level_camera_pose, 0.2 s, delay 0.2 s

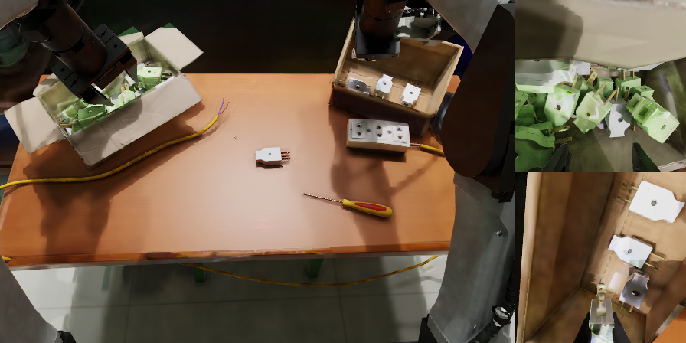R 206 466 483, 18 94 30, -5 32 -95, 15. L -219 468 395, 16 97 19, 70 -24 67, 53. Camera 564, 1 89 46, 100 -1 0
R551616371518594530495532405015 L445617349516597519570476567053

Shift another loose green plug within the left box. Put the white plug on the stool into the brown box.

R556625374522591536480540411000 L446619349516597518570476567052
